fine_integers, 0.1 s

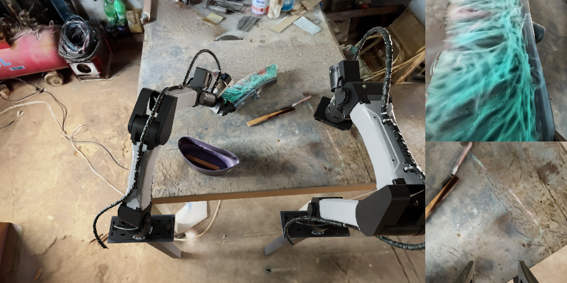R 272 -318 202, 37 -22 -90, -50 -87 0, 44. L 482 -22 22, 28 -69 -67, -79 -56 24, 81. Camera -160 45 839, 50 0 -87, -3 -100 -1
27177,-31820,20164,28569,-7615,6367,4363,48216,-2166,2224,22326,-10050,7930,8145

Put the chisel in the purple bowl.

27177,-31822,20165,28581,-7592,6346,4442,49771,-1504,2614,22602,-9761,8481,7764
